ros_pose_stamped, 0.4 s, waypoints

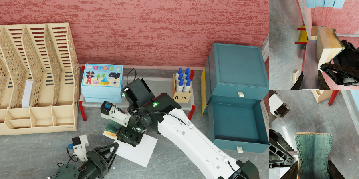R 340 9 176, 13 42 -90, 94 -35 -3, 47. L 295 36 153, 73 -68 -7, 5 -5 100, 23. Camera -22 -14 925, 58 -1 -82, 2 -100 2
right_pose: {position: {x: 0.3396, y: 0.0093, z: 0.1764}, orientation: {x: -0.802, y: -0.552, z: -0.177, w: 0.142}}
right_gripper: {position: 0.0473}
left_pose: {position: {x: 0.2949, y: 0.0360, z: 0.1529}, orientation: {x: 0.670, y: 0.291, z: 0.271, w: 0.627}}
left_gripper: {position: 0.0232}

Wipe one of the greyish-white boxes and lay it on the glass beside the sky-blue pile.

right_pose: {position: {x: 0.3052, y: -0.0532, z: 0.1817}, orientation: {x: -0.811, y: -0.536, z: -0.182, w: 0.146}}
right_gripper: {position: 0.0420}
left_pose: {position: {x: 0.2950, y: 0.0403, z: 0.1735}, orientation: {x: 0.652, y: 0.271, z: 0.271, w: 0.654}}
left_gripper: {position: 0.0000}
